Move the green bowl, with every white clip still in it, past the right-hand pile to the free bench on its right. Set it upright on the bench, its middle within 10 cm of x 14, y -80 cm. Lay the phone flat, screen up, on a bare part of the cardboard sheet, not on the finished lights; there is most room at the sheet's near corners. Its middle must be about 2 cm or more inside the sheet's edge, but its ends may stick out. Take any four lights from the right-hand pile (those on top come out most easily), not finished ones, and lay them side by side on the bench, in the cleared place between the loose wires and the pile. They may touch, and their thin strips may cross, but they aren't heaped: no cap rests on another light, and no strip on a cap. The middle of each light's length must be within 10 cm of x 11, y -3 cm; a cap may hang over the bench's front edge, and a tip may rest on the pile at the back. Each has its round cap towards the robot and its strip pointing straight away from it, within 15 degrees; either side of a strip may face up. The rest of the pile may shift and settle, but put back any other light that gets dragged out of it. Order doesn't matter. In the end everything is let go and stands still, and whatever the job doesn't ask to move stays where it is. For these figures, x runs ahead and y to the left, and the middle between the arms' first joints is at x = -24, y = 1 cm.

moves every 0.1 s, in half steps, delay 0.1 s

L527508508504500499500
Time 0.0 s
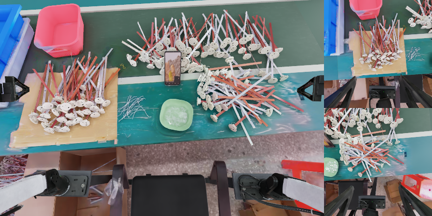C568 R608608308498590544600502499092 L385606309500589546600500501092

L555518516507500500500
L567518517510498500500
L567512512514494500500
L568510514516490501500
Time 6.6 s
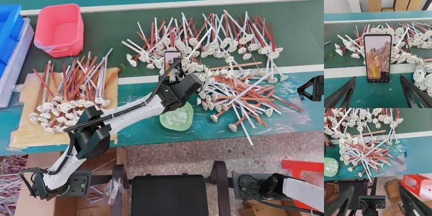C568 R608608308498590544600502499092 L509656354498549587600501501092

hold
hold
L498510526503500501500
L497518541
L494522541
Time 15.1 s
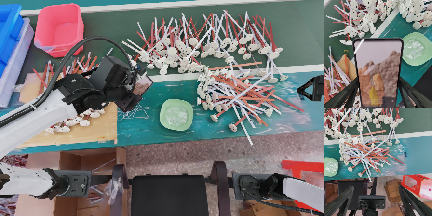C568 R608608308498590544600502499092 L467639323530585544568514428079

L471520447485540510490
L464522437482546512490
L470524446482538510490
L471520447484540509490
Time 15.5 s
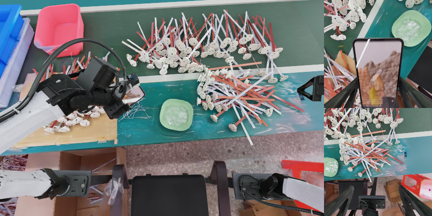C568 R608608308498590544600502499092 L459640315529590533554513417079

L464522437481546511490
L470522446482538510490
L471524447483540507490
L465530439480542509490
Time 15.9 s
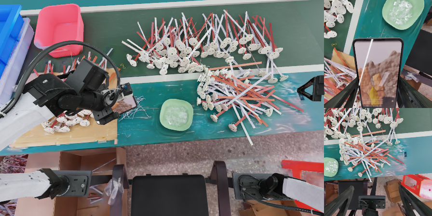C568 R608608308498590544600502499092 L452641309527594523538511408079

L467532442480536509490
L472542449483536507490
L469556448482536505490
L463566443480536509490
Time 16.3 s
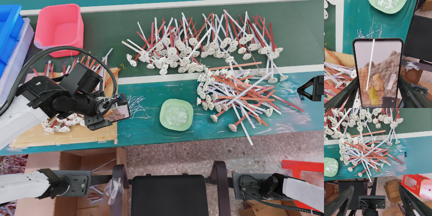C568 R608608308498590544600502499092 L445645302523596513523508403079

L473578453482528505490
L484588463486520500490
L490594471486514497490
L492574471486510497490
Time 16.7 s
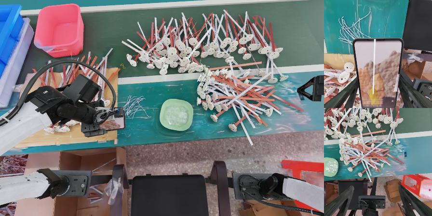C568 R608608308498590544600502499092 L439656298520598508512505401079

L496566473486508497490
L501564477488506496490
L500566476486504497490
L499560474484504499490
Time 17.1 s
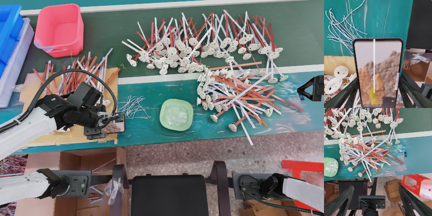C568 R608608308498590544600502499092 L438664298520598509510507401079

L499556474483504500490
L502552474483504500490
L502550474483502500490
L502548474483502500490
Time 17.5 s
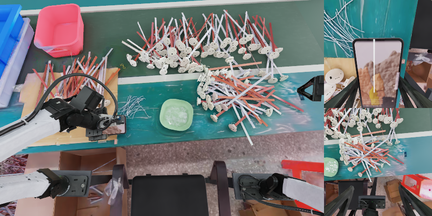C568 R608608308498590544600502499092 L438669297520598509509507401079

L502546474483502500490
L502546474483502500490
L501546473484502499490
L501542473484502499490
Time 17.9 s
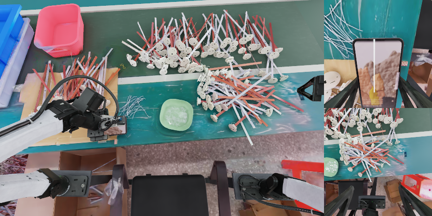C568 R608608308498590544600502499092 L438672298520598509509507401079

L500536471483502500490
L502530474482502498490
L502528474484502499490
L502528474484502499490
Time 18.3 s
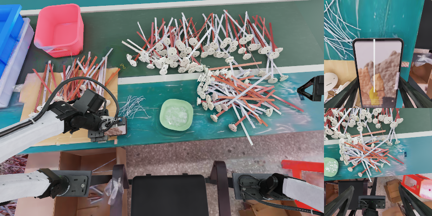C568 R608608308498590544600502499092 L438673297520598508509506401079

L502528474484504499490
L502528474484504499490
L502528474484504499490
L502526474484502499490
L502528474484502499490
L502522479486502497490
L503518483489502498490
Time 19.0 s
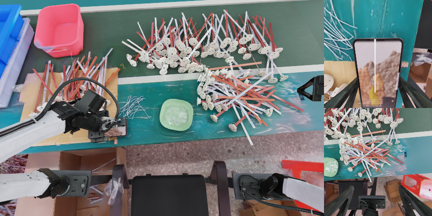C568 R608608308498590544600502499092 L437674296520598506509504401079

L503516483489502498490
L503516483489502498490
L503516483489502498490
L503516483489502498490
L501516484490502500490
L501516484490502500490
L501512487492502498490
